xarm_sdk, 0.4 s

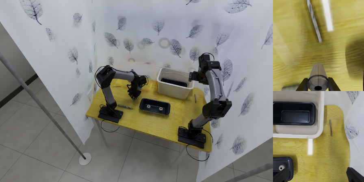R 269 -272 309, 45 0 -89, 2 -100 1, 92. L 172 182 63, -2 1 -100, -25 -97 -1, 33. Camera -570 -74 998, 65 21 -73, 31 -95 0
right.set_servo_cartesian([268.9, -271.6, 309.2, 179.5, -26.9, 1.3])
right.set_gripper_position(850)
left.set_servo_cartesian([172.4, 181.5, 62.5, -179.5, 1.3, -14.5])
left.set_gripper_position(301)

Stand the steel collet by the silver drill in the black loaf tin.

right.set_servo_cartesian([268.8, -271.7, 309.5, 179.5, -26.9, 1.3])
left.set_servo_cartesian([165.2, 114.2, 131.6, -180.1, 0.0, -28.5])
left.set_gripper_position(0)
